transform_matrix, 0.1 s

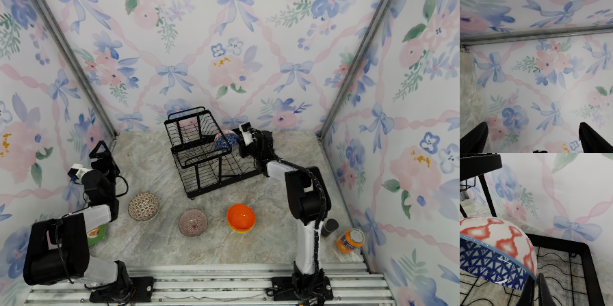R 561 -102 160, 79 54 -30, 57 -82 1, 5. L 413 412 247, 95 30 9, -6 -12 99, 93. Camera -125 -42 895, 64 -2 -77, -1 -100 2
right matrix: 0.240 0.570 0.785 0.561 0.177 -0.821 0.542 -0.102 0.954 0.009 -0.299 0.160; gripper: 0.005
left matrix: -0.311 -0.056 0.949 0.413 0.946 -0.118 0.303 0.412 0.095 0.991 0.089 0.247; gripper: 0.093

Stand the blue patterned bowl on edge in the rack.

right matrix: 0.169 0.580 0.797 0.587 0.216 -0.811 0.544 -0.069 0.962 0.080 -0.262 0.137; gripper: 0.000
left matrix: -0.311 -0.054 0.949 0.413 0.946 -0.118 0.303 0.412 0.095 0.992 0.088 0.247
